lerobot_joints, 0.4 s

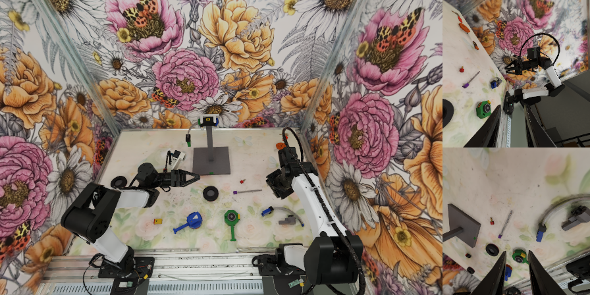R joints 2 72 62 -65 -8 61, 251 -275 153, 27 14 -95, -81 -50 -30, 35. L joints -20 97 34 69 68 -69, 276 39 206, 4 -100 5, -46 3 89, 37. Camera -140 -58 887, 64 -1 -77, -1 -100 0
{"right_j1.pos": 1.7, "right_j2.pos": 72.2, "right_j3.pos": 61.7, "right_j4.pos": -64.8, "right_j5.pos": -7.5, "right_j6.pos": 60.7, "right_grip.pos": 37, "left_j1.pos": -19.6, "left_j2.pos": 96.7, "left_j3.pos": 34.2, "left_j4.pos": 68.6, "left_j5.pos": 67.8, "left_j6.pos": -69.3, "left_grip.pos": 39}

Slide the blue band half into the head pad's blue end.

{"right_j1.pos": -7.4, "right_j2.pos": 83.9, "right_j3.pos": 65.9, "right_j4.pos": -75.7, "right_j5.pos": -5.4, "right_j6.pos": 74.5, "right_grip.pos": 37, "left_j1.pos": -17.6, "left_j2.pos": 98.5, "left_j3.pos": 33.5, "left_j4.pos": 69.0, "left_j5.pos": 66.9, "left_j6.pos": -72.0, "left_grip.pos": 39}
